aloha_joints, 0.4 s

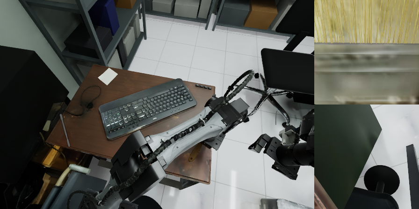R joints -11 91 75 -70 -10 14, 296 -259 133, 11 16 -98, -41 -89 -19, 93. L joints -43 122 110 -76 0 -23, 308 -55 105, 2 -3 -100, -35 -94 2, 22. Camera 88 64 705, 48 13 -87, 26 -97 0
[-0.744, 2.129, 1.918, -1.327, 0.001, -0.395, 0.24, -0.195, 1.585, 1.317, -1.218, -0.175, 0.248, 1.00]

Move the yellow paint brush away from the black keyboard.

[-0.812, 2.273, 1.999, -1.304, 0.006, -0.854, 0.00, -0.195, 1.585, 1.317, -1.218, -0.175, 0.248, 1.00]
